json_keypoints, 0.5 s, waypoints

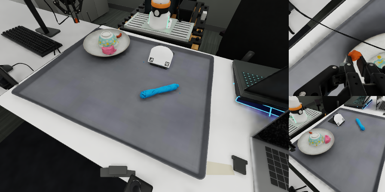R 443 -309 132, 15 17 -97, -76 65 -1, 16. Camera 900 302 416, -51 -23 -83, -43 90 2
{"arm": {"points": [424.7, -329.5, 249.0, 456.6, -321.1, 132.2, 429.5, -297.6, 132.0]}}

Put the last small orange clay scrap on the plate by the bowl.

{"arm": {"points": [439.9, -306.6, 214.8, 447.4, -256.9, 105.3, 427.4, -255.4, 106.5]}}
